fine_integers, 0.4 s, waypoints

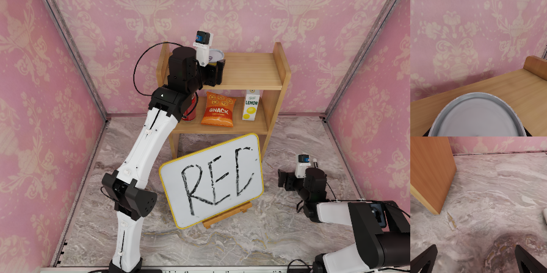R 372 -285 61, 87 6 -48, 3 -100 -5, 92. L 532 38 473, 89 -45 -8, -45 -89 0, 73. Camera -113 62 882, 63 0 -77, 0 -100 0
37239,-28482,6119,-26511,-29,-15653,9220,53178,3835,47276,20525,-4831,18842,7328

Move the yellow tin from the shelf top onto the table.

37243,-28481,6125,-26509,-29,-15655,9220,52158,4070,49223,20224,-4747,19099,5479
